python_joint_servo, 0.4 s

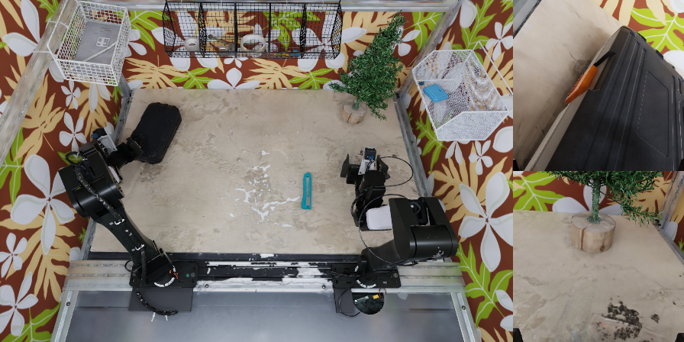R joints 2 85 11 62 12 -3, 355 -325 112, 96 -18 -22, -16 -98 10, 91. L joints 35 114 50 33 41 -19, 445 473 69, 90 -18 -39, 9 -82 57, 91. Camera -170 25 980, 48 0 -88, 0 -100 0
right.servo_j([0.028, 1.480, 0.186, 1.078, 0.218, -0.056])
right.gripper.move(0.091)
left.servo_j([0.608, 1.984, 0.879, 0.574, 0.712, -0.324])
left.gripper.move(0.091)

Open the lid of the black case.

left.servo_j([0.574, 1.924, 0.796, 0.617, 0.689, -0.340])
